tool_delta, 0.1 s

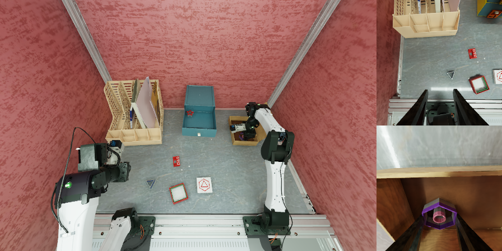R 383 770 536, 0 100 0, 4 0 100, 54. L -263 565 224, 0 86 51, 100 0 1, 48. Camera 799, 1 78 63, 100 -1 0

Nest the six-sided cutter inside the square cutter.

R500499463496500500459 L500500500500500500501
